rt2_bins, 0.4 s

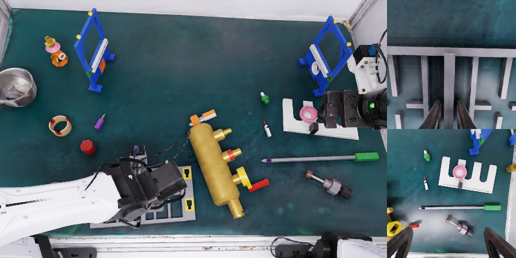R 271 -318 225, 40 0 -91, -1 -100 0, 93. L 152 108 15, 27 2 -96, 7 -100 0, 17. Camera -14 21 724, 44 -5 -90, -2 -100 5

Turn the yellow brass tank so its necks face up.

0 128 128 128 128 128 128 0 128 129 128 128 128 128 235
